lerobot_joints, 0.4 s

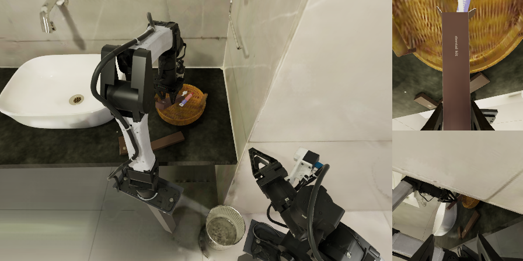R joints 70 10 18 -18 25 72, 140 -49 222, 70 70 -15, 18 -37 -91, 50. L joints 12 103 87 -82 -2 9, 291 298 128, -13 1 -99, 5 -100 -2, 32. Camera -146 -15 705, 51 24 -83, 41 -91 0
{"right_j1.pos": 69.8, "right_j2.pos": 10.0, "right_j3.pos": 18.0, "right_j4.pos": -18.2, "right_j5.pos": 25.0, "right_j6.pos": 71.7, "right_grip.pos": 54, "left_j1.pos": 11.6, "left_j2.pos": 102.9, "left_j3.pos": 87.1, "left_j4.pos": -81.8, "left_j5.pos": -1.8, "left_j6.pos": 9.0, "left_grip.pos": 34}

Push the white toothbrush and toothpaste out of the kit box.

{"right_j1.pos": 69.8, "right_j2.pos": 10.0, "right_j3.pos": 18.0, "right_j4.pos": -18.2, "right_j5.pos": 25.0, "right_j6.pos": 71.7, "right_grip.pos": 54, "left_j1.pos": 12.0, "left_j2.pos": 103.1, "left_j3.pos": 87.3, "left_j4.pos": -81.4, "left_j5.pos": -0.2, "left_j6.pos": 8.0, "left_grip.pos": 18}
